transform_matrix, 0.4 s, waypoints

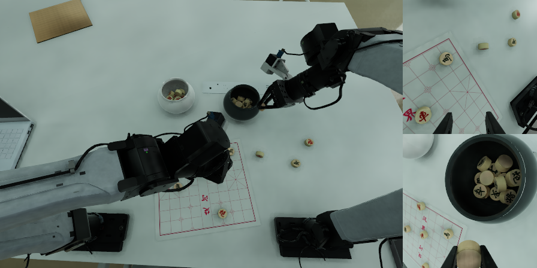R 344 -181 126, 4 53 -84, 39 -79 -48, 25. L 168 -55 123, 21 -58 -79, -39 -79 47, 36. Camera 58 -3 561, 40 1 -92, 2 -100 -1
right matrix: 0.922 0.387 0.038 0.344 0.308 -0.787 0.534 -0.181 0.236 -0.480 -0.845 0.126; gripper: 0.025
left matrix: 0.895 -0.390 0.214 0.168 -0.207 -0.791 -0.576 -0.055 0.394 0.471 -0.789 0.123; gripper: 0.036

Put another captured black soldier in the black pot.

right matrix: 0.921 0.389 0.028 0.383 0.360 -0.874 0.327 -0.153 0.151 -0.291 -0.945 0.122; gripper: 0.014
left matrix: 0.735 -0.661 0.149 0.164 -0.539 -0.704 -0.463 -0.035 0.411 0.260 -0.874 0.152; gripper: 0.041
